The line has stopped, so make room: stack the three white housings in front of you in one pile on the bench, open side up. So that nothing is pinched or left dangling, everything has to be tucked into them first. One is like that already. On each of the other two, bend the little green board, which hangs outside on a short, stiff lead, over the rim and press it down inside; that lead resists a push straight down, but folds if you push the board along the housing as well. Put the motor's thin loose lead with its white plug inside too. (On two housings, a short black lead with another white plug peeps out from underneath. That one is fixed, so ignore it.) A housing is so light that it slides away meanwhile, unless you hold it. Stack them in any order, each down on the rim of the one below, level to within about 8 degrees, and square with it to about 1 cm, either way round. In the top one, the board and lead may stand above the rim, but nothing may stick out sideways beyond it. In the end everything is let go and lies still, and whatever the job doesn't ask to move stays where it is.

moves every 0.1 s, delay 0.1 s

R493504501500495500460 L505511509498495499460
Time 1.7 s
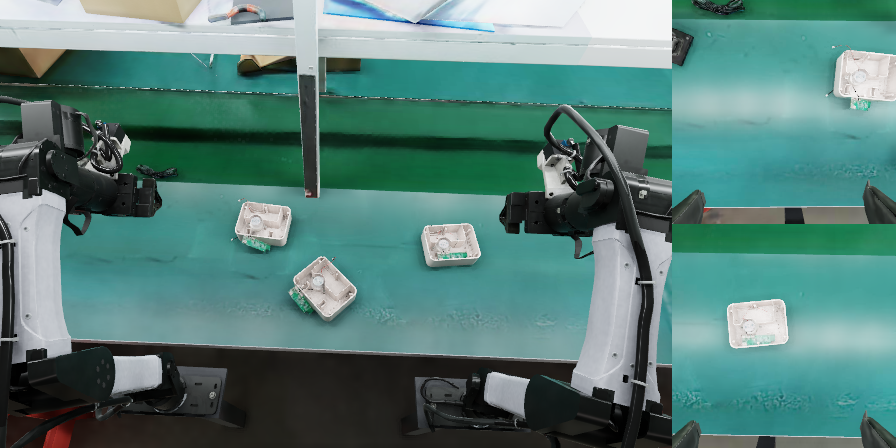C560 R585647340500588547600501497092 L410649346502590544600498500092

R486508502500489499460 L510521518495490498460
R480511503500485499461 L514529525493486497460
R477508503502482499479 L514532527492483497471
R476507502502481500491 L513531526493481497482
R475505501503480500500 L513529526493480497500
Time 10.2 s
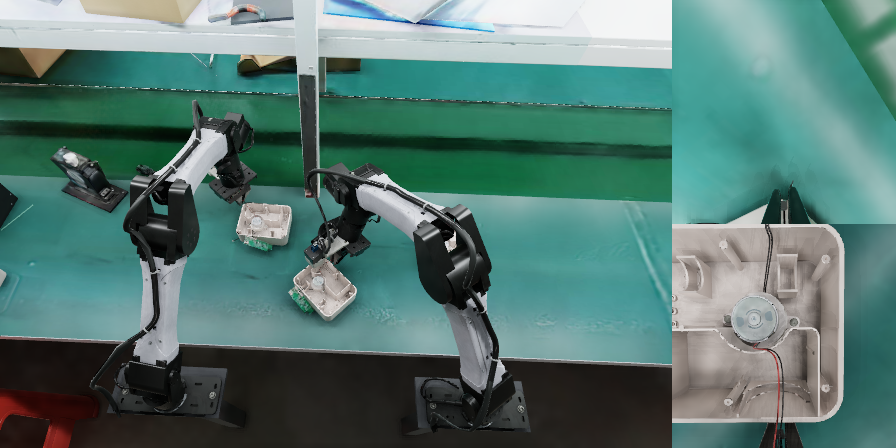C560 R502714346472592472433502574004 L439716390499600499564502576003

R499483501 L505476501
R498478503 L507472506
R496478506503500502497 L505481506503499500498
R495481507504500502497 L502491507503499500498
R496485506503500502497 L499497505
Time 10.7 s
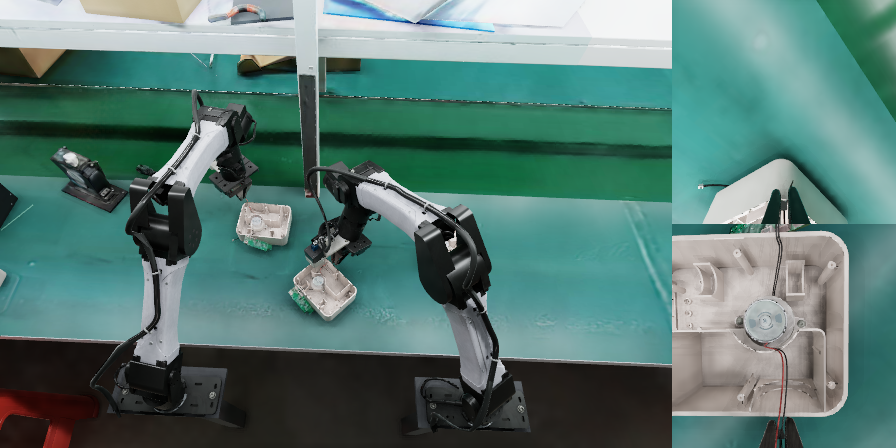C560 R503713345473592470433505574004 L441708389499600498566502575003

R496485506503499502497 L499498505
R496486506503499502497 L499498505
R496487506504499502497 L499498505
R497490504503500502497 L498499503
R499493502 L498501502
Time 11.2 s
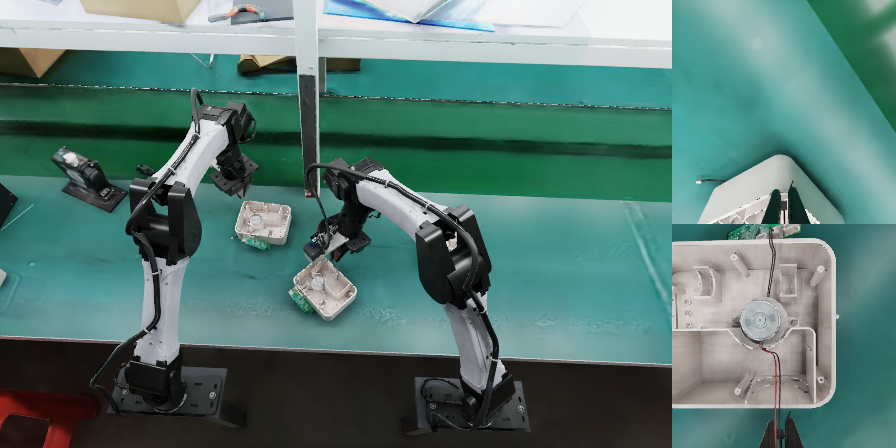C560 R503711346473592471433504575004 L441707390500600499565501576003

R499493502 L498502501
R499493502 L498502501
R499493502 L498503500
R499495502 L498502500
R499497501 L498502500
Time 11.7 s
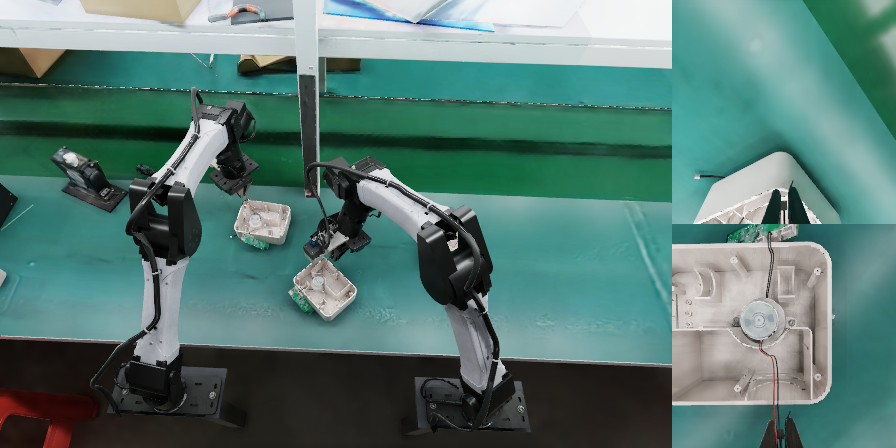C560 R502710346472592472433502575004 L441707390500600500565501576003

L499502500
L499502499
L499502499
L499501499
L500501498
R503500496500507498497 L507501500499507500498
R505499492500514495497 L514501501499515500498
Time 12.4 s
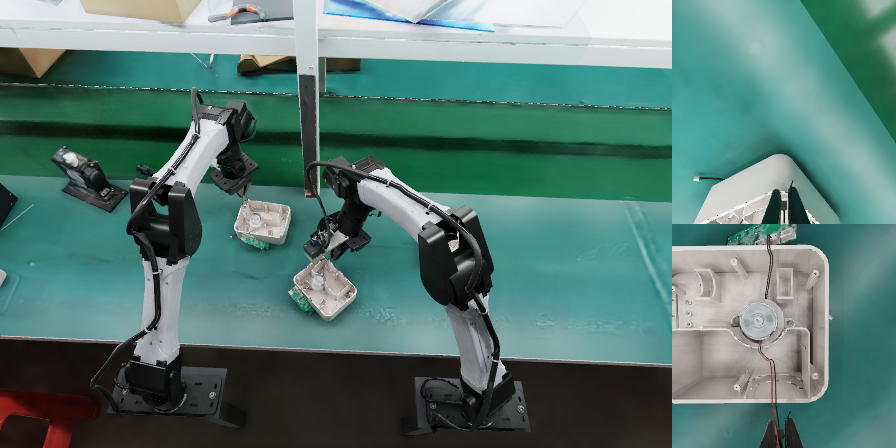C560 R502709346471592473434501575004 L441707390499600499565501576003

R509501487499521493497 L519501504500522500498
R512505483497524491497 L525501504500526500498
R514509482495526489497 L526500501500528499498
R514510482495527489497 L525500500501529499498
R512510482495527489497 L523499498501529499498
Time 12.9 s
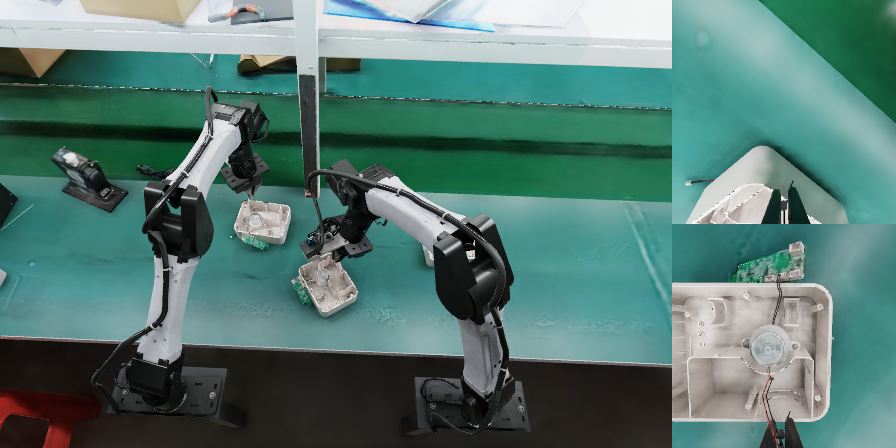C560 R503706343470594482453502588004 L448708392498600498581502559003

R512510482495527489497 L523498496501529499498
R511511482496528489497 L522498494501530499498
R511511481496528489497 L522498491500530499498
R510511480496528489497 L519499487500529500498
R509511481496528489497 L516498486500529499498
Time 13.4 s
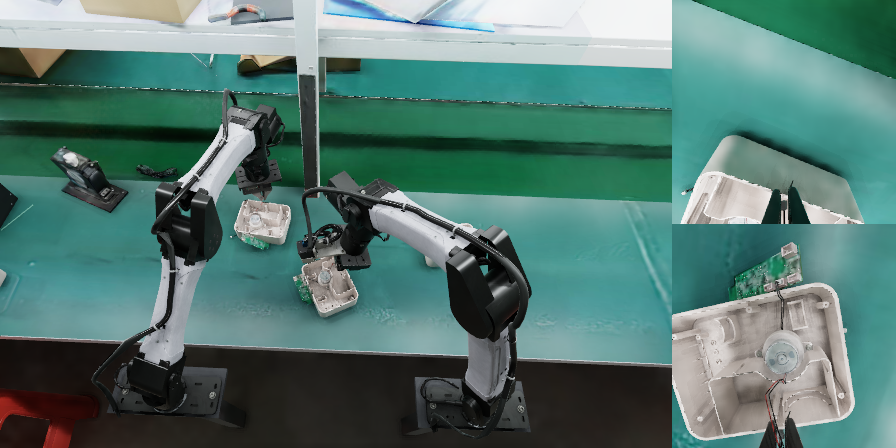C560 R504705337475596490487506599004 L456710389498600498596503526003

R507511481496528489497 L513494484501528499498
R506512481496528489497 L512495481500527499498
R505512481497528489497 L512496479500527498498
R505512482497529490497 L511496477499527498498
R504512482498529490497 L509496482499520498498
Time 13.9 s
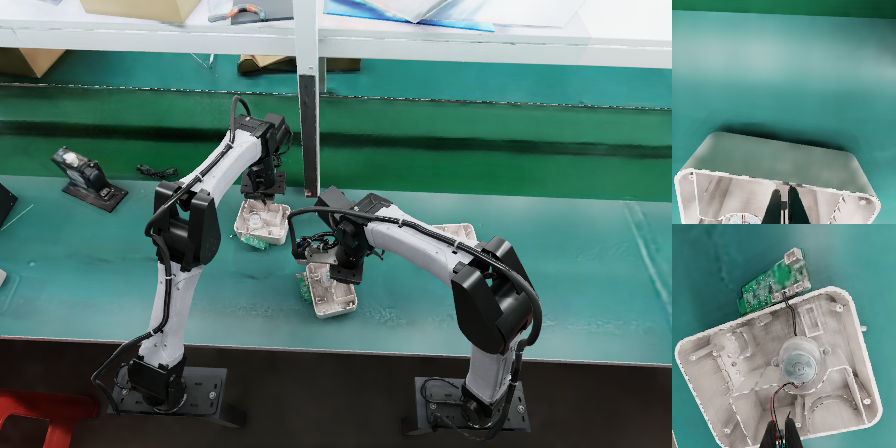C560 R503705331481598495515508598004 L458710384496600499600504500003

R504512483498529490497 L508491491501513497498
R502512484498528489497 L507484499504508496498
R502512484498529489497 L506482501505505496498
R502512485498527489497 L506482500505504496498
R501511489498525490497 L506482500505503496498
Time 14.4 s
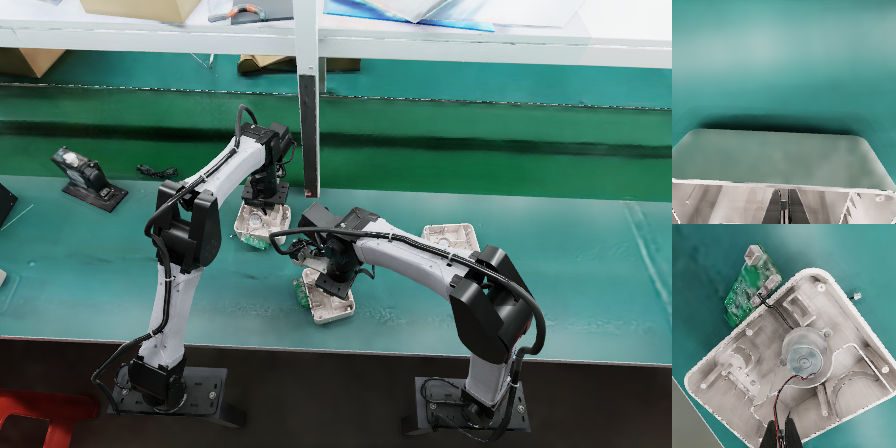C560 R500706325489599499549507587004 L458713381495600495599504488003

R500511492499522491497 L506483500504503496498
R498511495500519492497 L506488500502502497498
R498513495499518491497 L505496499
R499515495499517491497 L503501499
R499517496499515491497 L502501499
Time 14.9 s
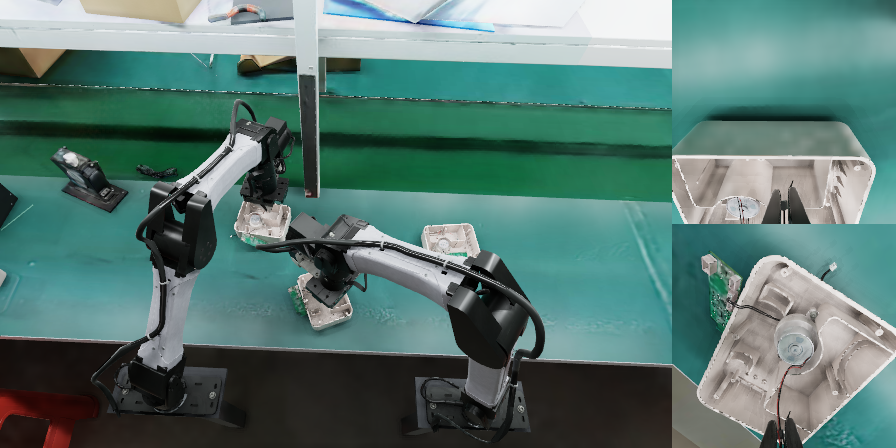C560 R498705322493600500566505575004 L460709381498600499599502485003

R502517498499510492497
R503516500499506493497
R504516501499503494497
R504516501499502494497
R504516500498501494497
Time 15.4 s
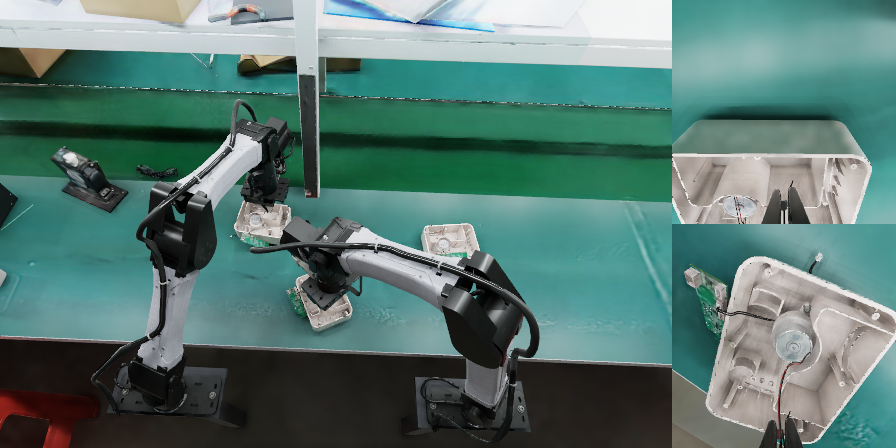C560 R497705321494600501573504568004 L460709381498600499599501485003

R505516500498501493497
R504513500499500495497
R503509501500500496497
R503504501
R503503501
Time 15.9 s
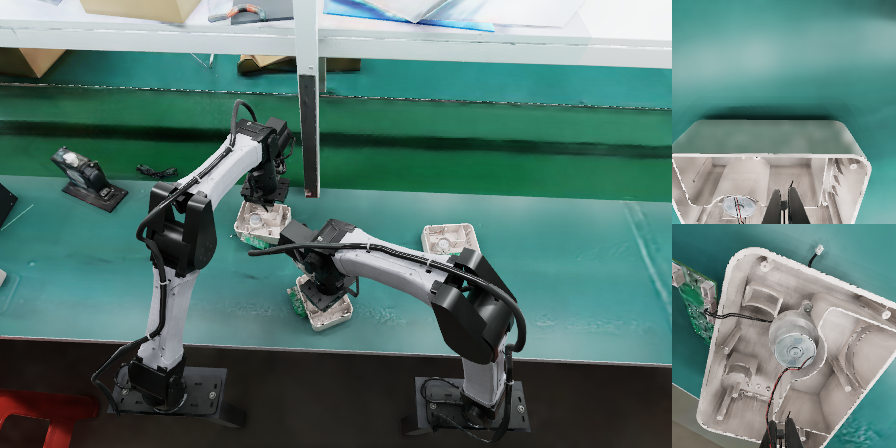C560 R497708321499600499574502567004 L460709381498600499599501485003

R501501501
hold
hold
hold
hold
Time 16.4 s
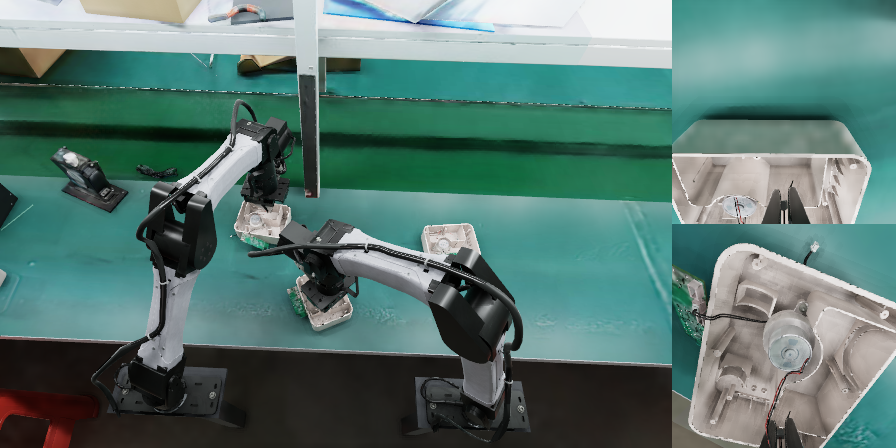C560 R498709321500600500574500567004 L460709381499600499599501485003

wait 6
R495501496500508501497 L501502501
R490502493500516501497 L503504501
R489504491500521500497 L504507501
R490505490499523500497 L503511499
R495508491500521500497 L501514499
R498510492500518501497 L500517499
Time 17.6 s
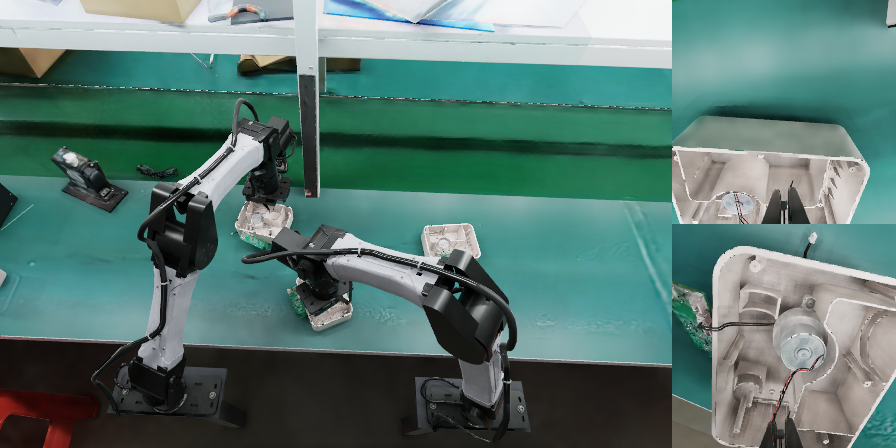C560 R495710319501600499585499553004 L461708382499600500599501485003

R501513491500513501497 L500520498
R507518487499510499497 L498523495497500501498
R509518488498506498497 L496526493496500502498
R509516490499504499497 L495526493496499502498
R507512494 L494521494496499503498
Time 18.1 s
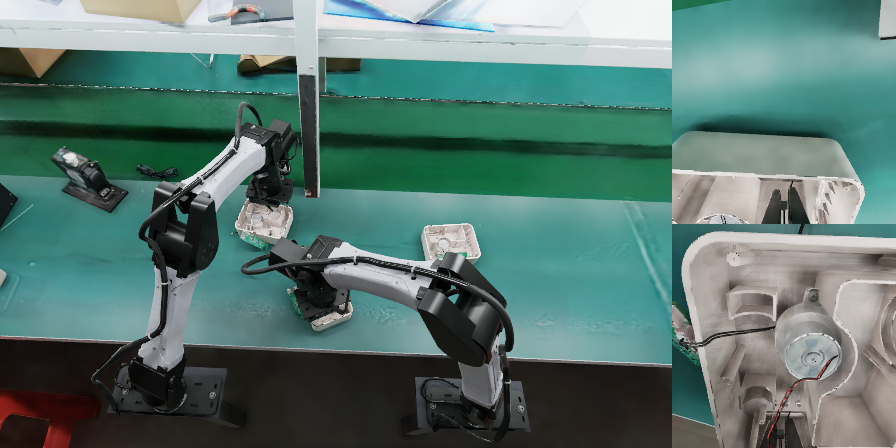C560 R494714317500600500592500540004 L463711383501600502599500484003

R508508494 L494518494496499503498
R506504496 L494515494497499503498
R506504496 L494514495497499502498
R505504496 L494514495497499502498
R506504496 L494513495497499502498
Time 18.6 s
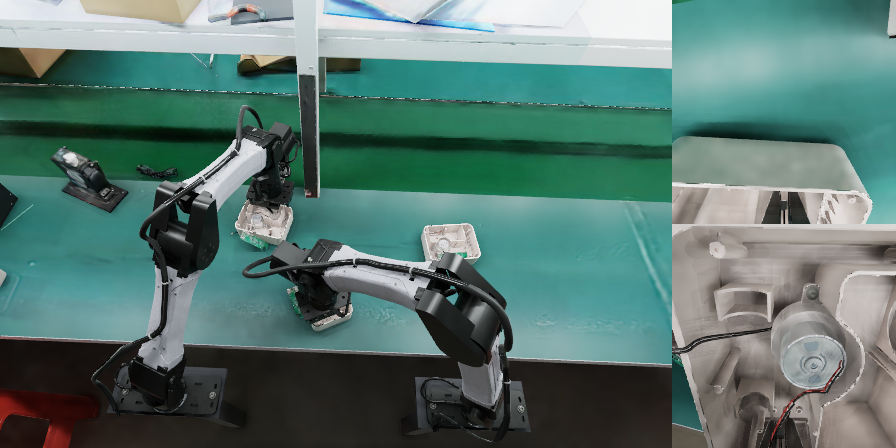C560 R495716316500600500592500539004 L463713382500600502599500484003

R504501497499500500514 L495511496497499502514
R502499498500500500507 L495508498498499502509
R500497499 L496505499499500501505
R500497500 L497501500
R499497500
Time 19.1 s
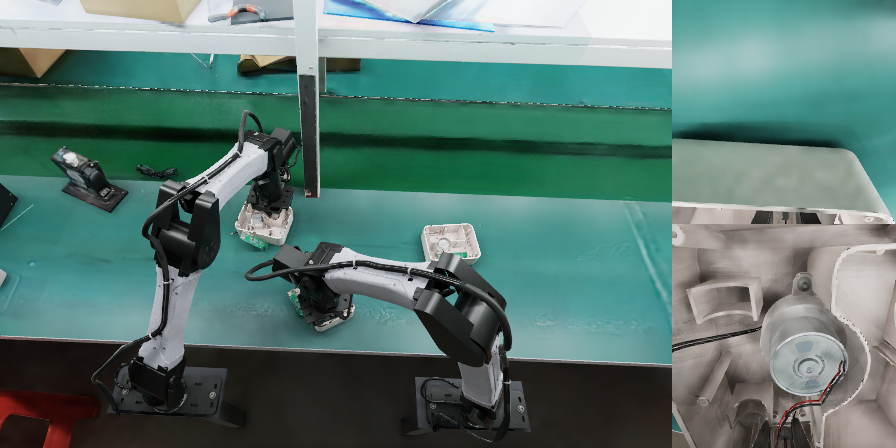C560 R496718315501600499592499538010 L462716381499600499599501485012

R499496500
R499496500
R499497500
hold
hold
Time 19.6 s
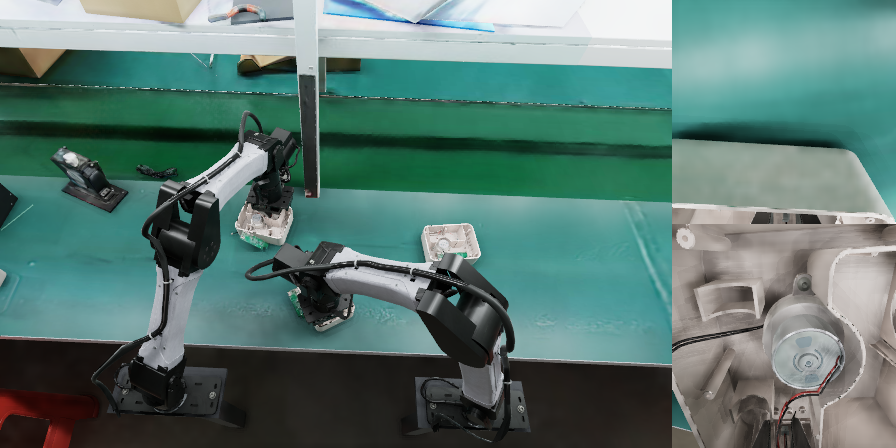C560 R496717315501600499592500538010 L462716381499600499599501485012

hold
R500490500 L500490501
R500481500 L500482501
R497465502 L501470502
R492453505502500504500 L501462504
R489459507503500505500 L499460501503500499500
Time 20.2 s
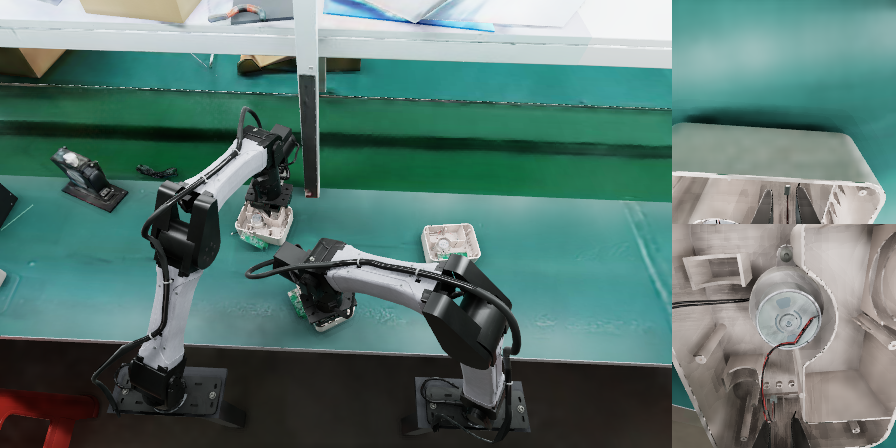C560 R498711314504600497592497539010 L462712380498600497599501485012

R490472506502500505500 L497461496503500499500
R501486516506500505508 L493462488503500499500
R510493524510500505508 L492458487505500498500
R514494525510500505504 L492458487506500498500
R519497526510501502500 L493468491505500499500
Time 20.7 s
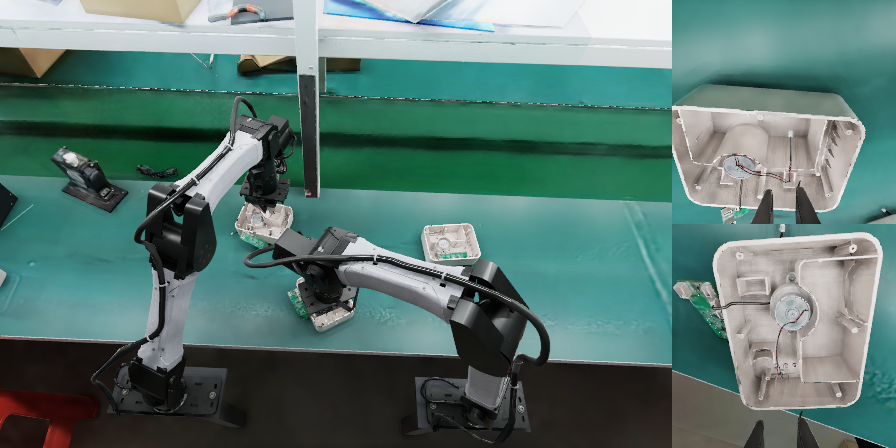C560 R497701318495600506592502538017 L460701376499600497599501485012

R518501524509500501500 L495481494
R517503522508500500500 L495488495
R515502520506500500500 L495489496
R513501517505500500500 L496488497
R511501515505500500500 L496488497
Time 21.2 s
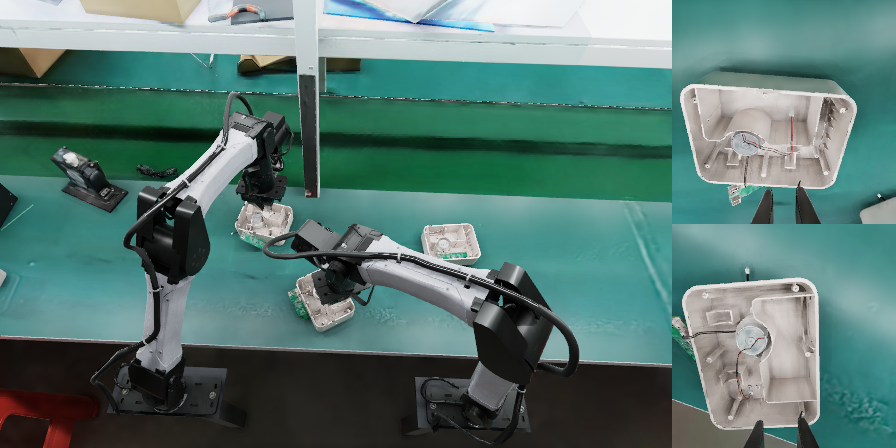C560 R501701324492599515593502538017 L460700376499600498599501485012

R511501514505499500500 L497487498
R510501514505500500500 L497489499
R511501514504500500500 L498494500
R510502513503500500500
R508502510 L499502500
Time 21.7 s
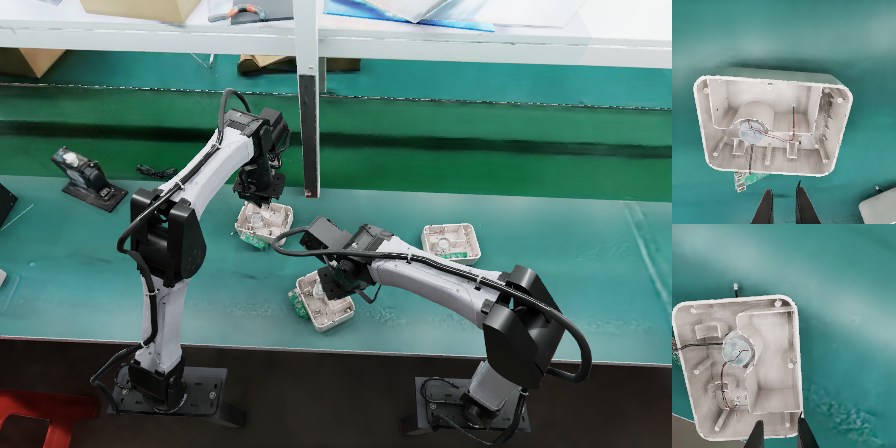C560 R504700328490597520593502538017 L459696375499600500599501484012

R506502508 L499502500
R505502506 L499502500
R505502506
R505502506 L500502500
R504502505 L501502500
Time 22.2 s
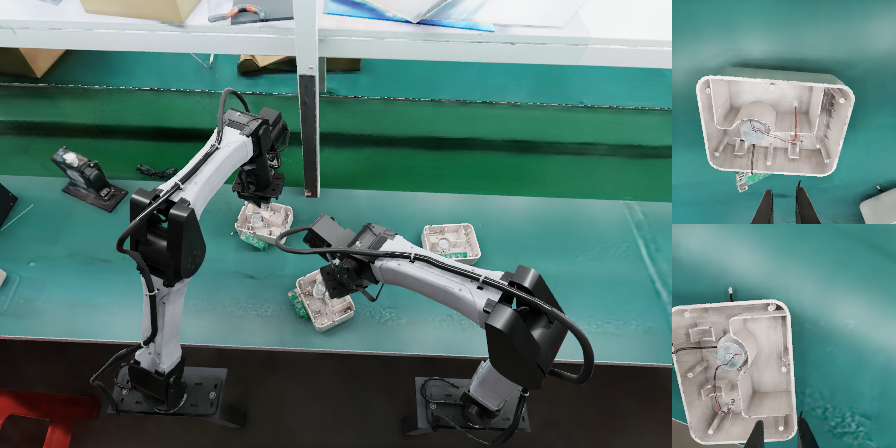C560 R505701329490597521593502538017 L459696375499600500599501485012

R502501504
R501501502
hold
hold
hold
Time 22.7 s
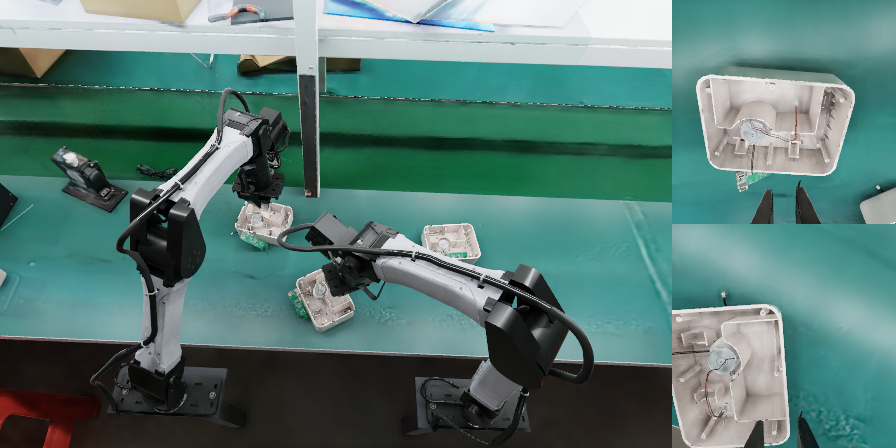C560 R505701330490597521592501538017 L459696375499600500599501485012

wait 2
R500507502507498503500
R500513504514496506500
R504516501517495506500
R505515500519494506500
R504518497513495503500
R504522494507496499500
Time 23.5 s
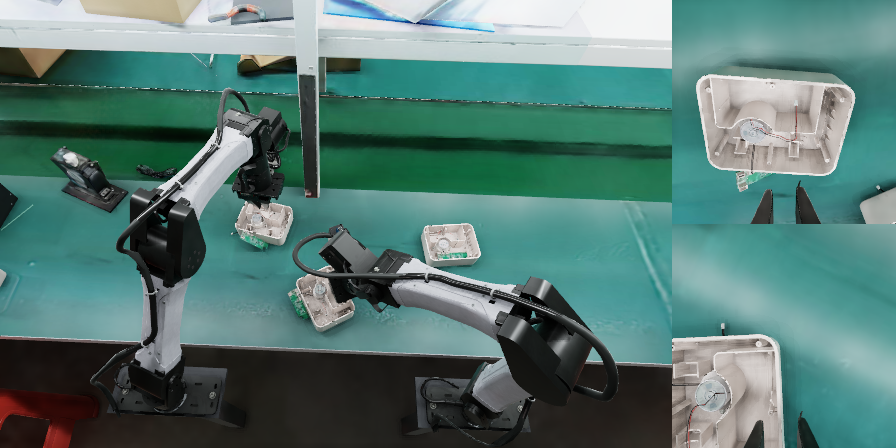C560 R505707333477588543591504542017 L459696375499600500599501485012

R501521495502497497500
R499519495501497497500
R498515494500497497500
R499514493498498497500
R499511493498498497500
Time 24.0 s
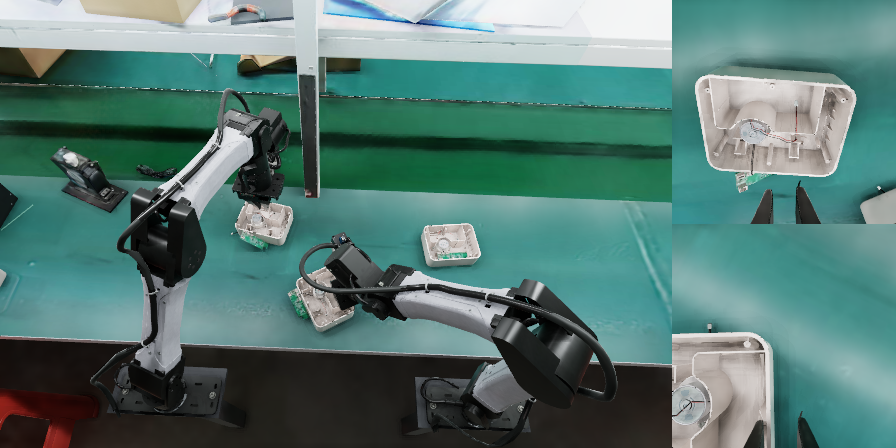C560 R506711334476586546590502543017 L459696375499600500599501485012

R498510494498498497500
R499510494498498497500
R498510494498498497500
R498507495499498498500
R499504496
R500501498500500500482
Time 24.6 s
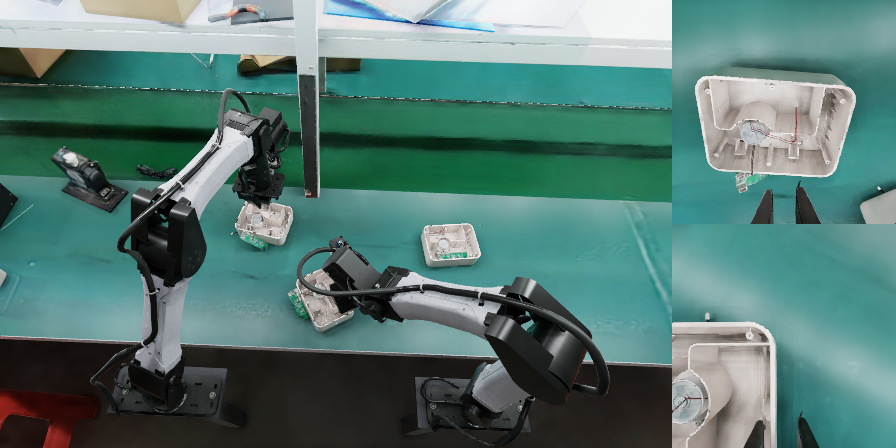C560 R506714332478587544590501544017 L459696375499600500599501485012

R500501499500500500482
hold
hold
hold
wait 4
R505494504500502500497 L509503489501499493517
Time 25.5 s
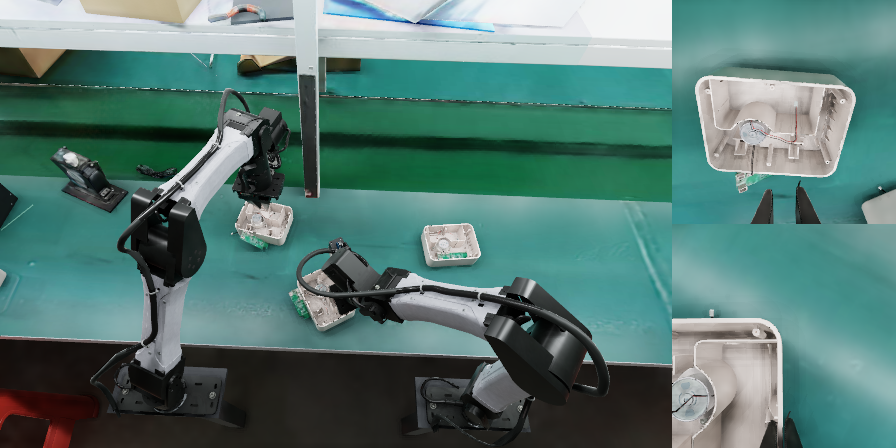C560 R506714332477587544590501544003 L459696375499600500599501485012

R510487508500503500497 L519505477503498486517
R509487508500503500497 L517502474501498486509
R519487517501506501497 L522490471502498484500
R528488526501510501497 L527488473505498482500
R534489530502512500497 L526492470503498482500
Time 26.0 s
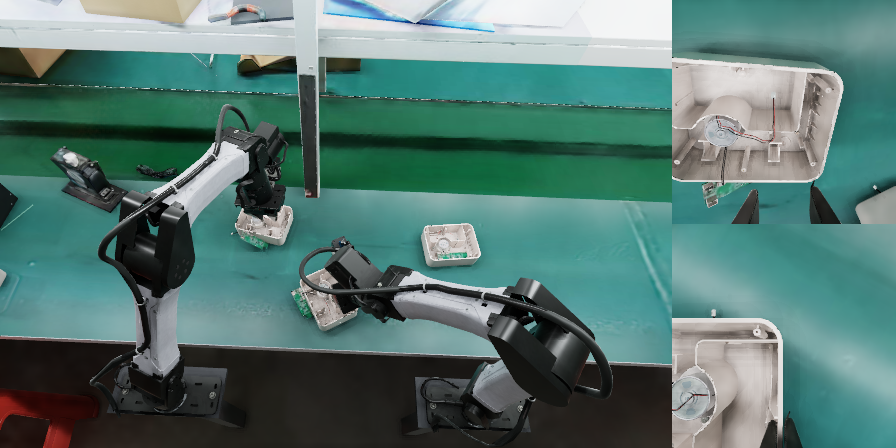C560 R510713334480588543591501541003 L464701369512599503598488487028

R536489530502512501497 L527494467502497481500
R538490531503512501497 L527495467502497480500
R536490528503511501497 L526495467502497481500
R524490519503507501497 L529495463502497479500
R513490511503504501497 L531496460502497477500
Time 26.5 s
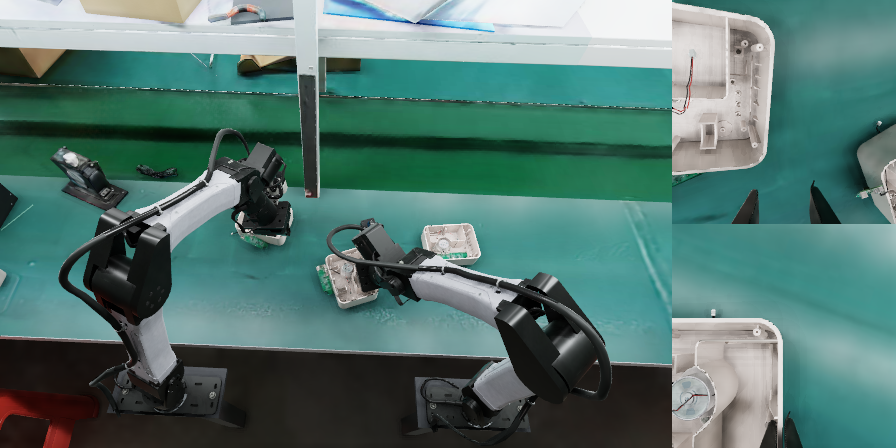C560 R523713344487588545596500528003 L473703360533594510594468488028

R506490507503502501497 L524495465499498482500
R506491506503502501497 L522495466498498483500
R506492506503502502497 L522496470500498483500
R506493506503502501497 L522497467500498483500
R504493505502502501497 L515495473499498487500
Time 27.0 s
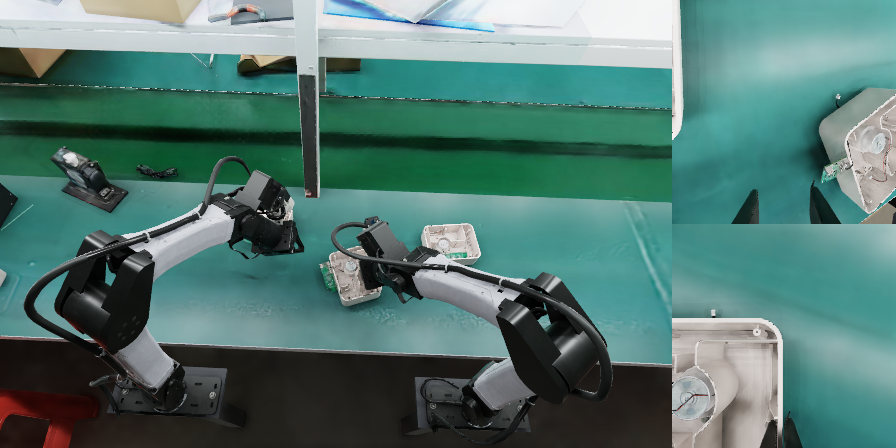C560 R523713344487588545596500528003 L481705349552584515585449489028

R503495505502502501497 L512495477498499489500
R503496505502502502497 L512495480499499490500
R503497505502502501497 L512496479500500490500
R503497505502502501497 L510496480500500491500
R503498504502502501497 L508495482500500492500
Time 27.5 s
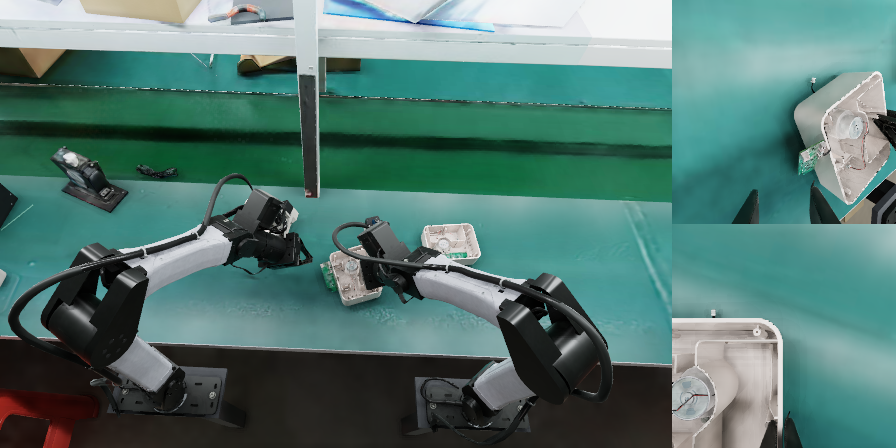C560 R523713344487588545596500528003 L485706345559579516581442491028

R503499504502502501498 L508495483500500492500
R503499504501503501497 L508495483500500492500
R503500504 L507495483500500492500
R503500504 L506495485500501494500
R503500504 L504495487499501495500
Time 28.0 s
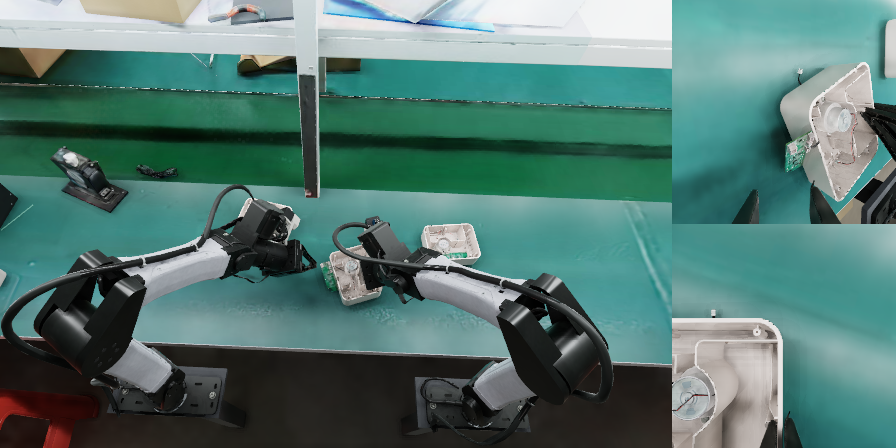C560 R523713345486588546596500528003 L488706341564575518577436492028

R503500504 L503494490500501496500
R503500504 L502494490500501496500
R502500503 L502494490500502496500
R501500502 L501494491501502497500
L502495493501502497500
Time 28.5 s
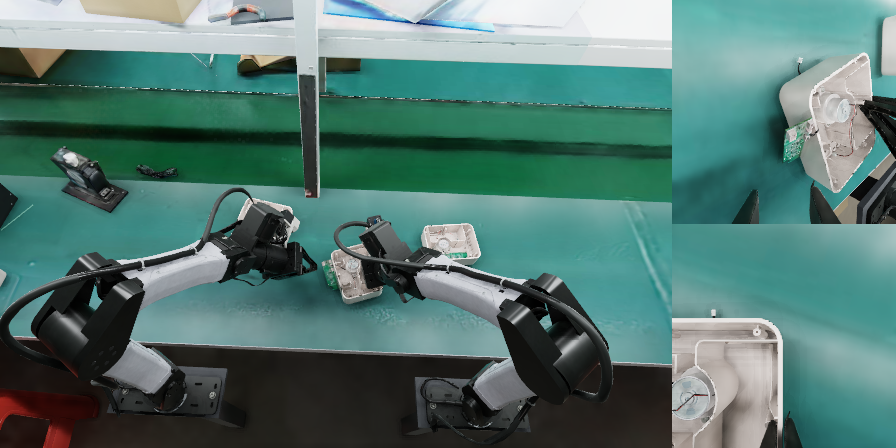C560 R524713345487587547596500527003 L488706340565574517575435492028

L501497496
L500500497
hold
hold
hold
